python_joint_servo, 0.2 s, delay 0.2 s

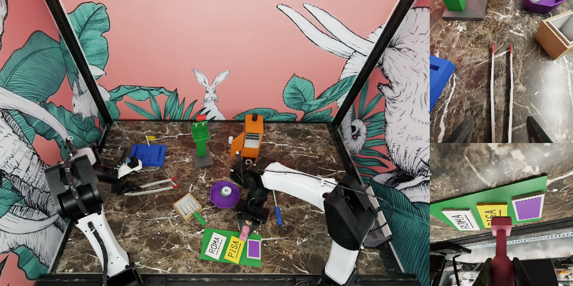R joints 43 106 77 -74 -27 65, 154 -48 101, -45 19 -87, -41 -91 1, 24. L joints 28 120 81 -65 46 107, 353 352 70, 17 -71 -68, -97 -26 3, 59. Camera -129 65 887, 64 -1 -77, 0 -100 2
right.servo_j([0.752, 1.849, 1.346, -1.284, -0.464, 1.127])
right.gripper.move(0.024)
left.servo_j([0.490, 2.093, 1.422, -1.137, 0.795, 1.868])
left.gripper.move(0.059)

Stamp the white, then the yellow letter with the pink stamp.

right.servo_j([0.534, 1.814, 1.351, -1.296, -0.466, 1.126])
right.gripper.move(0.012)
left.gripper.move(0.060)
